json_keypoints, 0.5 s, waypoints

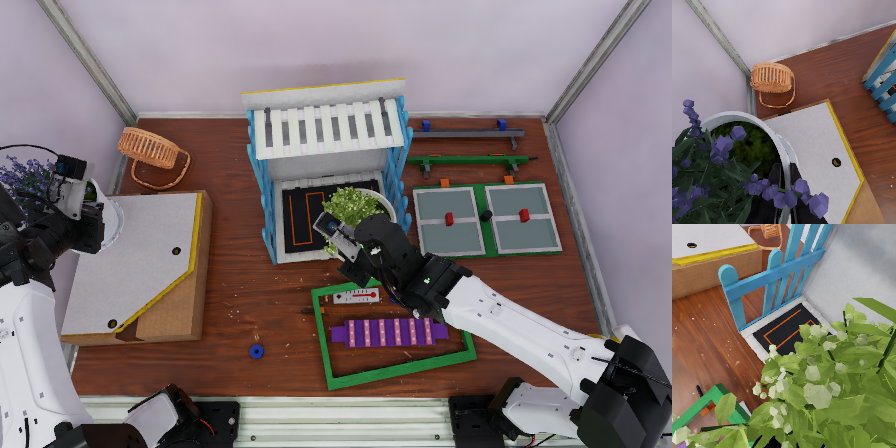R 300 0 170, 56 52 -64, 78 -58 22, 6. L 336 423 265, 76 -2 -65, -21 -95 -22, 9. Camera 9 11 875, 42 0 -91, -2 -100 -1
{"right": {"points": [232.8, -62.0, 246.9, 290.3, 7.4, 166.7, 310.5, -7.4, 172.4]}, "left": {"points": [245.5, 425.2, 343.4, 333.4, 409.7, 262.0, 339.3, 437.0, 268.2]}}

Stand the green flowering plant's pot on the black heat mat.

{"right": {"points": [232.0, -63.5, 234.5, 287.6, 5.6, 153.0, 303.8, -5.4, 157.2]}, "left": {"points": [245.7, 425.4, 343.4, 334.4, 413.9, 262.8, 338.6, 432.9, 267.1]}}
